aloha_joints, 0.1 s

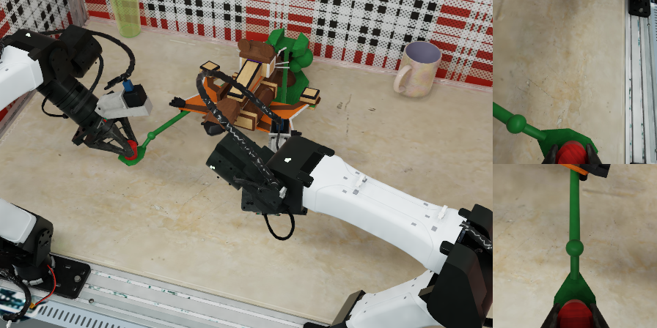R joints 71 66 63 -68 33 55, 162 -117 201, 61 8 -79, 17 -98 3, 24. L joints -9 70 65 -76 40 67, 187 164 199, 1 -65 -76, -98 -14 11, 24. Camera -397 -216 952, 62 17 -77, 27 -96 0
[-0.165, 1.220, 1.131, -1.330, 0.705, 1.168, 0.25, 1.238, 1.152, 1.108, -1.187, 0.581, 0.960, 0.25]

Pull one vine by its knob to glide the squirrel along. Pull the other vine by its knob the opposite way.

[-0.123, 1.210, 1.133, -1.349, 0.706, 1.178, 0.22, 1.232, 1.145, 1.106, -1.210, 0.566, 1.014, 0.21]
